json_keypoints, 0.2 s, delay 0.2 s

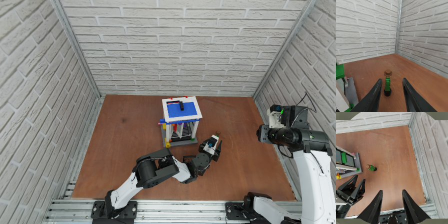R 247 -340 293, 56 -8 -82, -15 -99 0, 39. L 292 -179 148, 82 -57 4, -57 -82 6, 40. Camera -121 68 897, 62 0 -78, 1 -100 1
{"right": {"points": [179.6, -330.2, 392.2, 251.3, -310.8, 293.4, 242.5, -369.6, 293.3]}, "left": {"points": [193.5, -110.2, 143.6, 274.5, -203.5, 149.7, 309.2, -154.1, 146.3]}}

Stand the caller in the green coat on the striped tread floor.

{"right": {"points": [179.6, -330.2, 391.9, 251.3, -310.5, 293.1, 242.4, -369.8, 293.0]}, "left": {"points": [202.8, -103.6, 95.1, 280.8, -199.6, 95.9, 316.8, -151.5, 95.0]}}
